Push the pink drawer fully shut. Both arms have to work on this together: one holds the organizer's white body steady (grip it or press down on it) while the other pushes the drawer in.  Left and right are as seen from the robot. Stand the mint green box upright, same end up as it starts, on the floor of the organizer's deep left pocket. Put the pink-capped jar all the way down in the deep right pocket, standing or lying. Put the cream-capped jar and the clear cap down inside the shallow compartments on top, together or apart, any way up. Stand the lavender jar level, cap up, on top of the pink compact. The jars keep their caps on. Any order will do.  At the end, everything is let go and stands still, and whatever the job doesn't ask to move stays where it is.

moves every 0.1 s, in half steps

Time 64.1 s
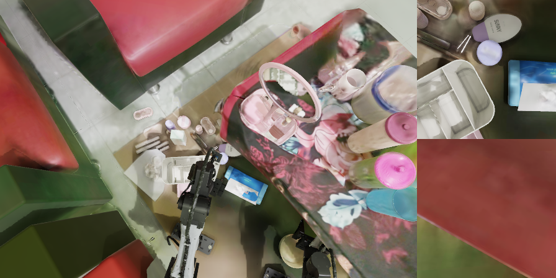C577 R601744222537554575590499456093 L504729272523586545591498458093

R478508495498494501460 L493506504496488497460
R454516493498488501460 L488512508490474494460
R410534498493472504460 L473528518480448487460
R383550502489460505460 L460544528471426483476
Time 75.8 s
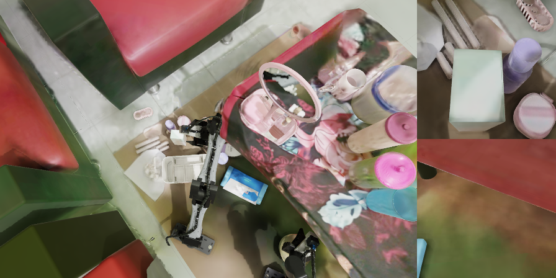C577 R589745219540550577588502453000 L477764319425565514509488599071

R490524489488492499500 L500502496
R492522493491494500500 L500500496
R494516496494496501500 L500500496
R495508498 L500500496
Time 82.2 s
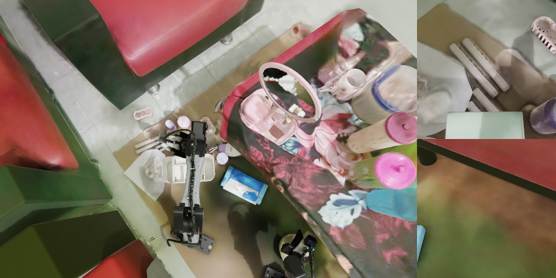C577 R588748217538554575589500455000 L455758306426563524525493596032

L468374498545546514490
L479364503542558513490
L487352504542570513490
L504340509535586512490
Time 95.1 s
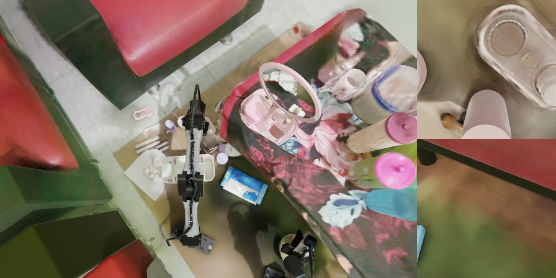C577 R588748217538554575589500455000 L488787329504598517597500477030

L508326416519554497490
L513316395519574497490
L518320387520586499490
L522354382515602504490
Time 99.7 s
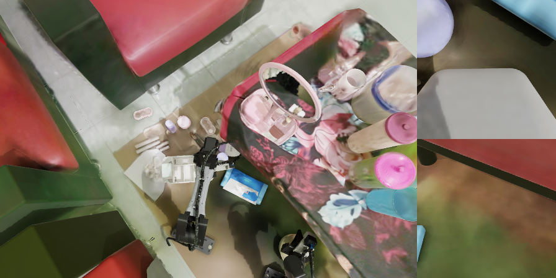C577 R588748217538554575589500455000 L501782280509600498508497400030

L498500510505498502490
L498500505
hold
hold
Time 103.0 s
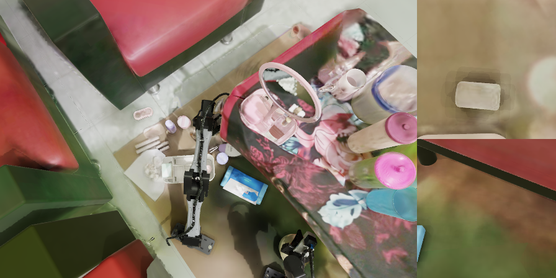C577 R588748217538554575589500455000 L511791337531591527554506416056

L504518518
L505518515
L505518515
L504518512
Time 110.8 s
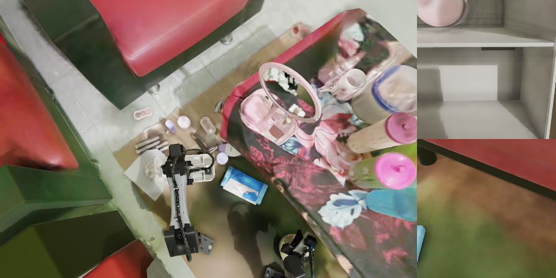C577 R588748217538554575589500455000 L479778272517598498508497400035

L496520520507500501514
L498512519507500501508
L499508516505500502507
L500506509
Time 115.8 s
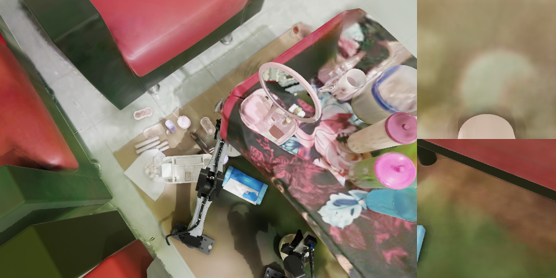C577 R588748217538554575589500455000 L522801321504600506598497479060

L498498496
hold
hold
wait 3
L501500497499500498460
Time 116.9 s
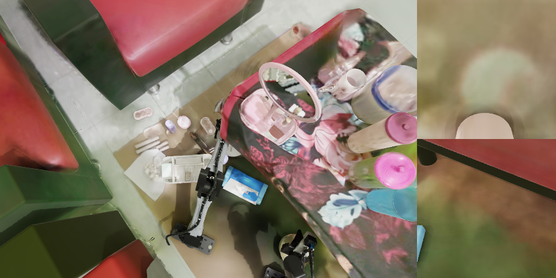C577 R588748217538554575589500455000 L522801321504600505598497479037

L501498497500500500464
L499476498504500498490
L499454498507500496490
L489430496509506496490
L480406496512512492490
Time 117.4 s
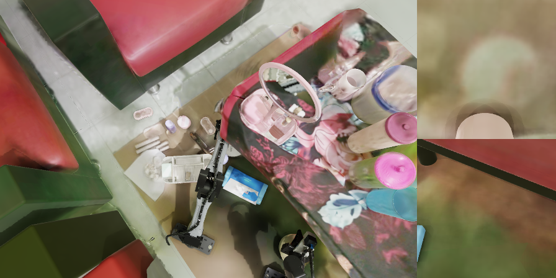C577 R588748217538554575589500455000 L521799320504600505597497478037

L445386493518530487490
L407378488522542480490
L380370483523560480490
L378364487528574480490
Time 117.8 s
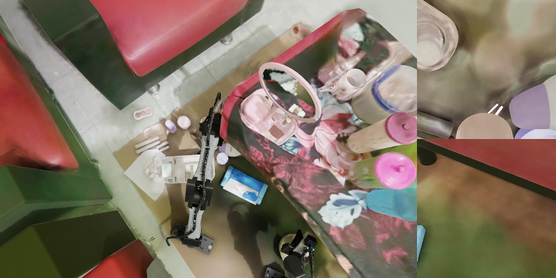C577 R588748217538554575589500455000 L505784316512599508592492462037

L406360468526594485490
L433358437522610494490
L466368399515618504490
L488376372514620511490
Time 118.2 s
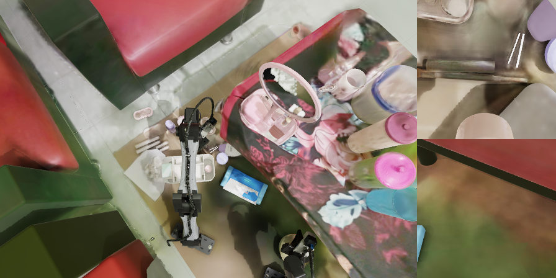C577 R588748217538554575589500455000 L491769310517598509571494430037

L498414343508610516490
L497456330503600523490
L496500355498582523490
L491522391501566520490
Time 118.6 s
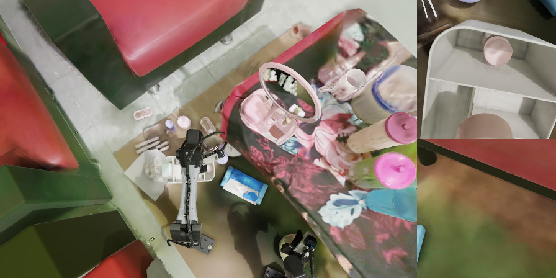C577 R588748217538554575589500455000 L490761280511599499526496404037

L491528444504546513490
L492524479509532509490
L499506507513520505490
L502496513513514503490
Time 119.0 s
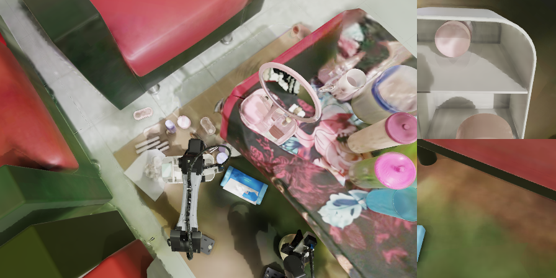C577 R588748217538554575589500455000 L489767273506600495512494401037

L503486514512508501490
L503484510511506499490
L504484507508504498490
L505484506508504498490
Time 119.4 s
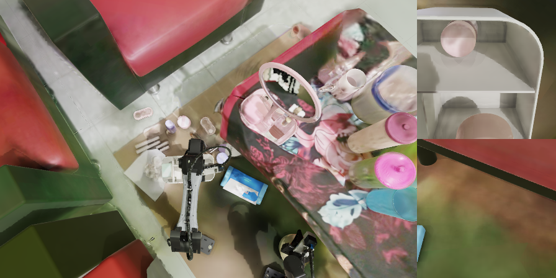C577 R588748217538554575589500455000 L488767274505600497510497401037

L504486505506504499490
L504488505505502497490
L503492505
L501494506
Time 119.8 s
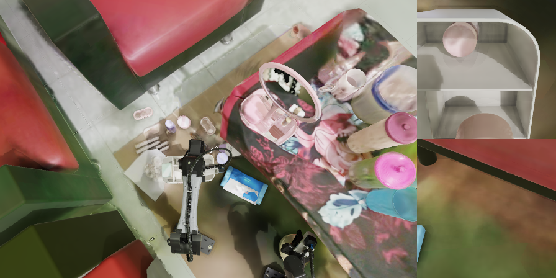C577 R588748217538554575589500455000 L489766274505600499508499400037

L503494505
L502496504
hold
hold
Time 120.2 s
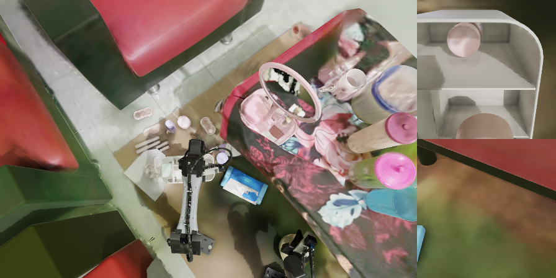C577 R588748217538554575589500455000 L489765275505600500508500400037

hold
hold
hold
hold
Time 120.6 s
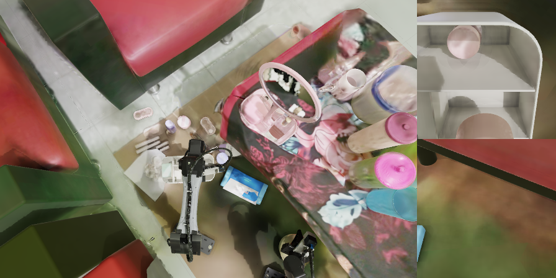C577 R588748217538554575589500455000 L489765275506600500508500400037

hold
L501514502
L501528502
L500544500
L498556496
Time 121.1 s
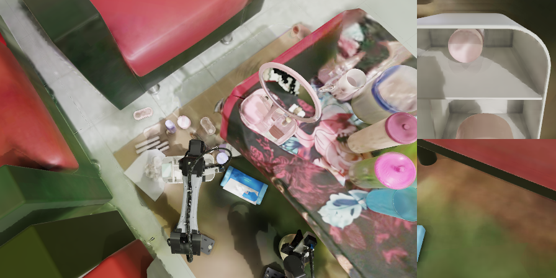C577 R588748217538554575589500455000 L489769275506600501508500400037

L499558498
L499558503
L500552504
L500548504
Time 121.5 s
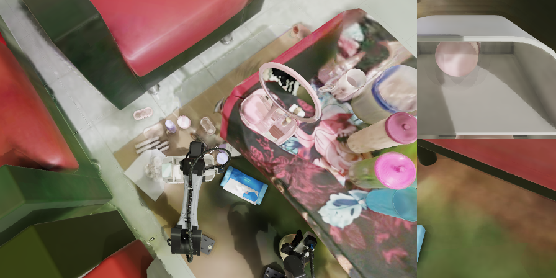C577 R588748217538554575589500455000 L489776275506600500508500400037

L501534502501500502514
L500524500498500501508
L499516498498500501507
L497514495
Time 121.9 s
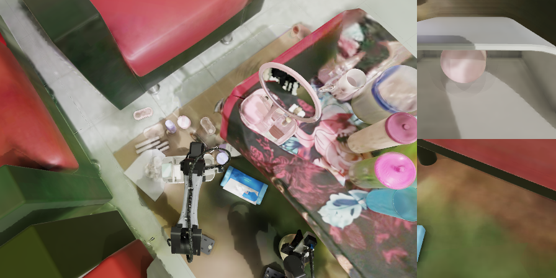C577 R588748217538554575589500455000 L489778276506600503508502400045

L498514492
L497514490
L498512492
L497488495
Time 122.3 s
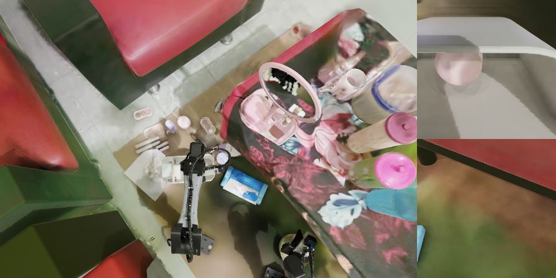C577 R588748217538554575589500455000 L489779276506600502508501400045

L498466496
L499434498
L499406503
L501396529508478494500
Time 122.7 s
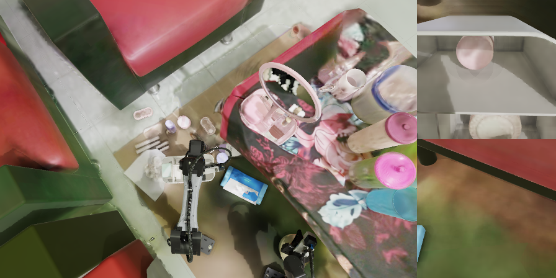C577 R588748217538554575589500455000 L489769278507600505509505401045

L501398551512458488500
L503430588512430479533
L499460616506410472533
L505514627495400471517
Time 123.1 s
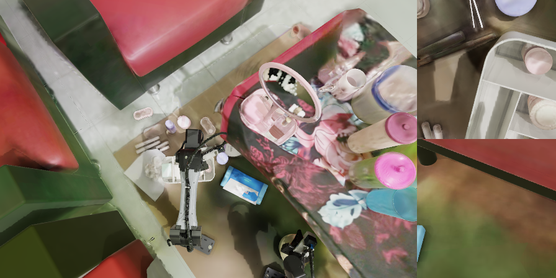C577 R588748217538554575589500455000 L490756291511598518533513406077

L513550630487396473500
L532590605478400482500
L548610588471406490500
L569622546467418505500
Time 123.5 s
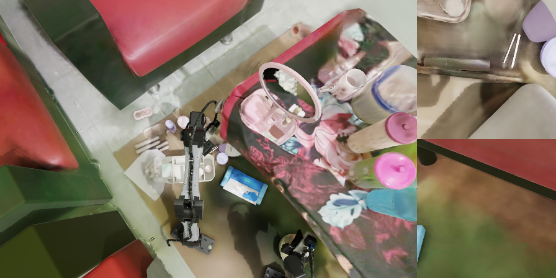C577 R588748217538554575589500455000 L494768307513598513573499431077

L583626519464430518500
L589616476465446533500
L584604454466456544500
L567576438472470547500
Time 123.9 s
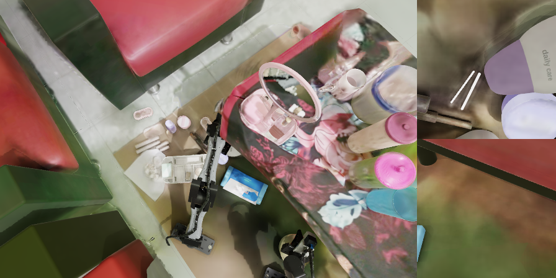C577 R588748217538554575589500455000 L513789305500600493588497453077

L551554432479478548500
L522530445487486542500
L504518458491490536500
L487516473493492526500
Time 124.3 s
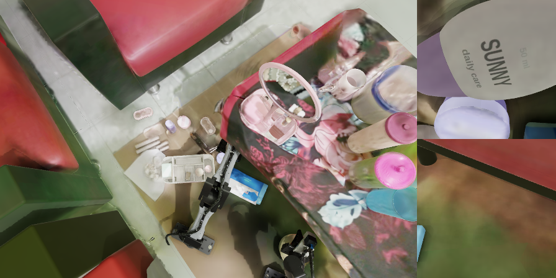C577 R588748217538554575589500455000 L523792297486598488589507456077

L476516483493492521500
L475516490493494517500
L477516489492496515500
L479516490493498512500
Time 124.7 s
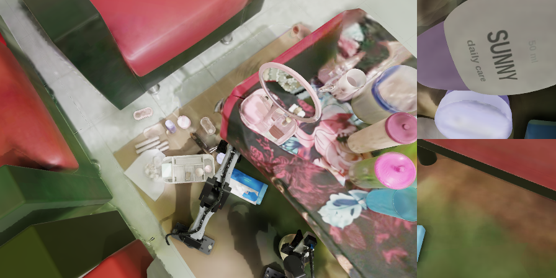C577 R588748217538554575589500455000 L522792296484598487590510458077

L480516492493498512500
L484514495495500512500
L488508495497500508500
L495500498
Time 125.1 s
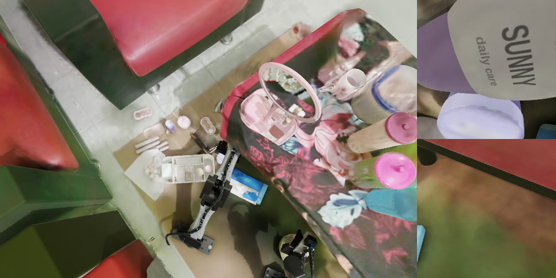C577 R588748217538554575589500455000 L520795295479596484590513458077

L498496501
L500496500
L502496499
L502496499
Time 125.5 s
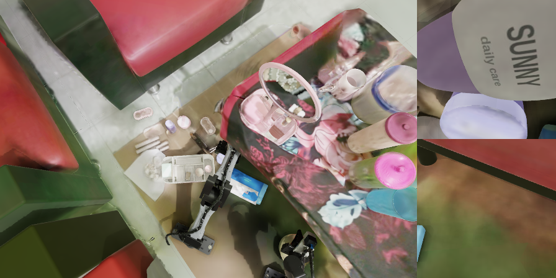C577 R588748217538554575589500455000 L519795295478596484590514458077

L502496499
L503494501
L504494503
L504494503
L502494504
L501506502
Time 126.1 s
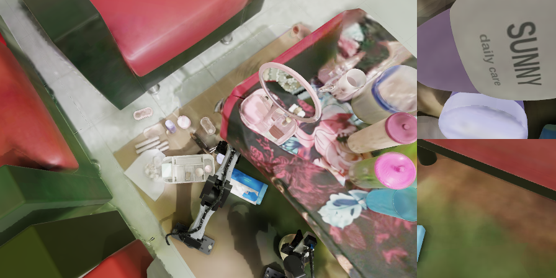C577 R588748217538554575589500455000 L519795295478596484590514458077

L498518501
L496528500
L496530502
L497526508506500495500
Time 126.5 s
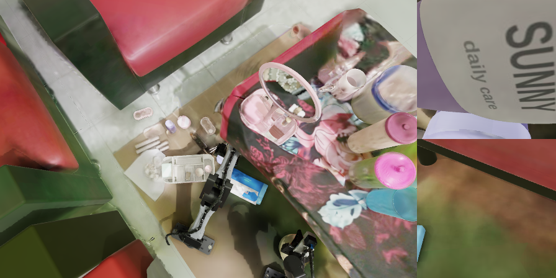C577 R588748217538554575589500455000 L518801292476595481589514458077

L496522511506500495500
L499510516508500494500
L500502513506500495500
L502496513506500495500
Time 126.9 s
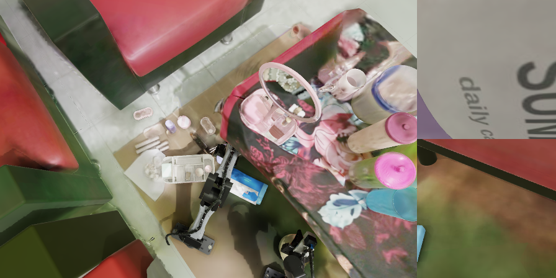C577 R588748217538554575589500455000 L518804292477596482590514458077

L501494511505500496500
L500492509
L499492507
L501494506
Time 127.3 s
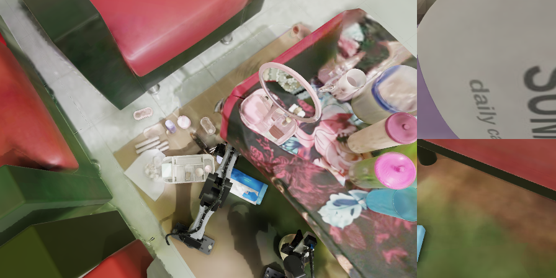C577 R588748217538554575589500455000 L517803293478596483590514458077

L503496505
hold
hold
hold
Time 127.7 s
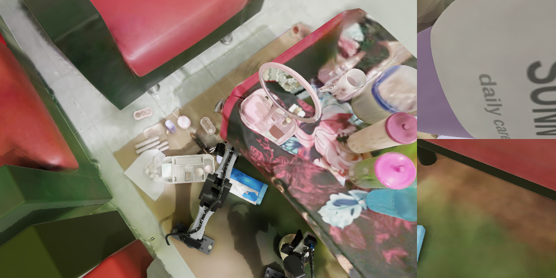C577 R588748217538554575589500455000 L517803294478596484590513458077

L500500500500500500460
L500500500500500500460
L500502500500500500460
L500500500500500500460
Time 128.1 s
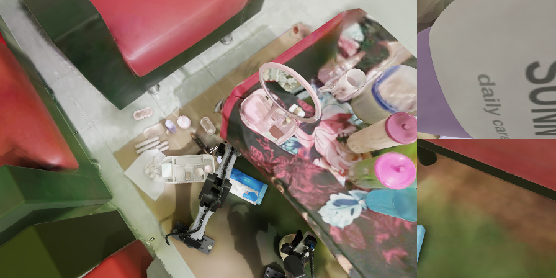C577 R588748217538554575589500455000 L518803294479596484590513458058

L500500500500500500460
hold
L500490500
L500478500
L498466501
L498456501499500503490
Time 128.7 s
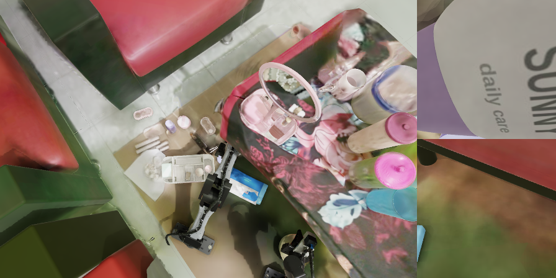C577 R588748217538554575589500455000 L518801294479597485590513458058

L489456505499500507490
L481462507497498513490
L471474510495498513490
L463488511494498514490
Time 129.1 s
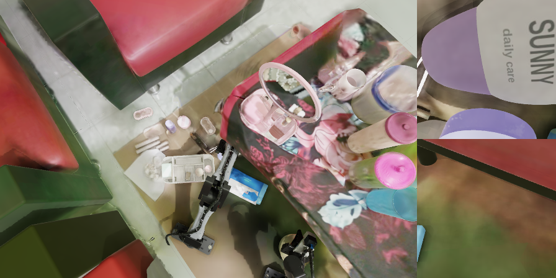C577 R588748217538554575589500455000 L518793298479597488590514459058

L456504510489500514490
L456514510489502514490
L455510518493512512490
L452502526498518510490
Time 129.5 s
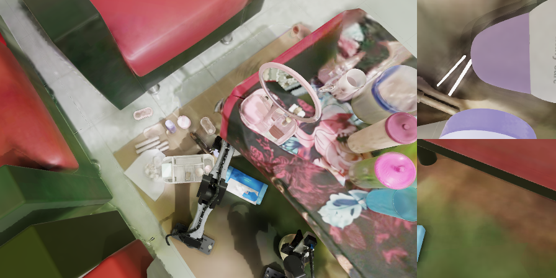C577 R588748217538554575589500455000 L512792301477597488590516459058

L450496538504526507490
L446492549507530505490
L434484575515546504490
L423472598523562502490
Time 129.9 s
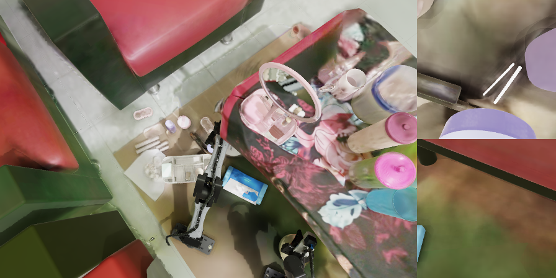C577 R588748217538554575589500455000 L504791308476597494583517446058

L411472613525584506490
L406466622524600508490
L410474616517612516490
L416488606508618521490
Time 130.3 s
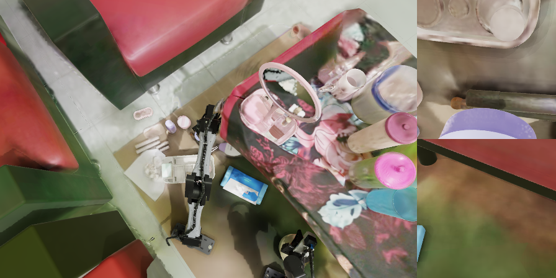C577 R588748217538554575589500455000 L488789323477597512553523418058

L417498599502620526490
L416506597497618526490
L418520587494606523490
L424536577490596521490
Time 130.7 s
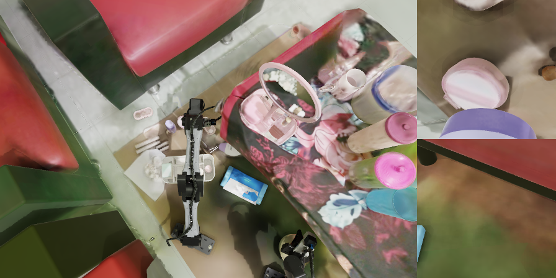C577 R588748217538554575589500455000 L474785335476594525509527404058

L450544553489574514490
L476540538491558509490
L501532524495538503490
L508524521498524501490
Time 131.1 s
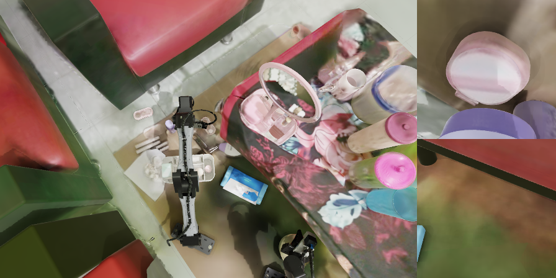C577 R588748217538554575589500455000 L465788340478594527478522405058

L512522516499514498490
L512524516499508498490
L512524514
L511526513
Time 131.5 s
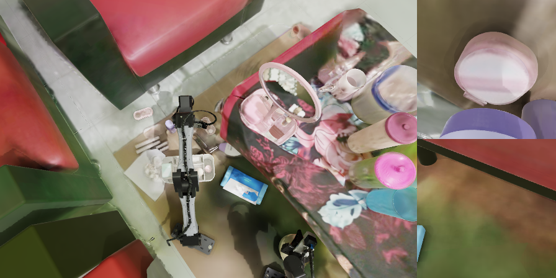C577 R588748217538554575589500455000 L466788342479594528474522406058

L510526506
L507516505
L504504505
L504494505
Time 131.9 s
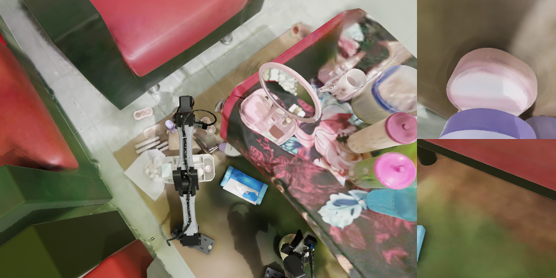C577 R588748217538554575589500455000 L466792342480594526474521406058

L504492503
L503494501
L503494501
L500494500
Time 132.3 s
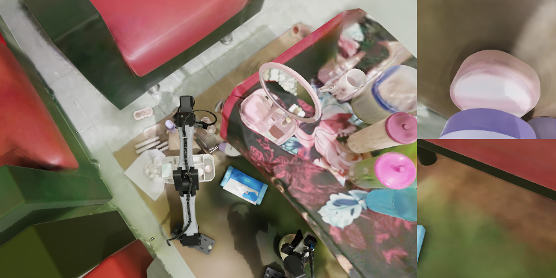C577 R588748217538554575589500455000 L466792342480594527474521406058

L500494500
L498494501
L498494501
L498494501
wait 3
L502510499
L503520501498500501490
L503530501496500500490
L503540501494500501490
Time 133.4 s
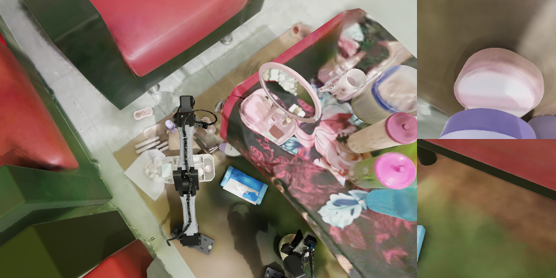C577 R588748217538554575589500455000 L466792343480594527474522406058

L503546501493500499490
L502552504493500499490
L501542502494500501490
L501530502
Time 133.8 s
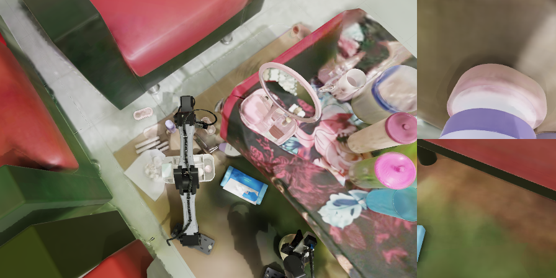C577 R588748217538554575589500455000 L467796343480595526474520406058

L501520502
L501518502
L502520499
L500522496
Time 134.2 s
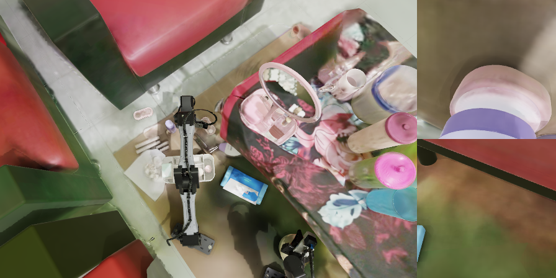C577 R588748217538554575589500455000 L467796344480595526473520406058

L500518496
L498512496
L499506498
L499504498
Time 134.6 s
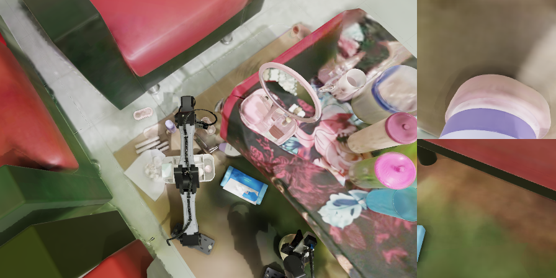C577 R588748217538554575589500455000 L467798344480595525473519406058

L499504498
L499504498
L499504498
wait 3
L499502498499500498520
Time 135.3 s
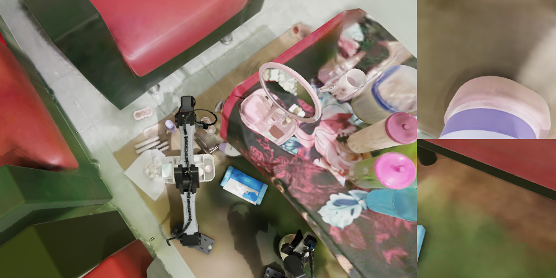C577 R588748217538554575589500455000 L467798344480595525473519406058

L499502498499500498520
L499502498500500500518
hold
hold
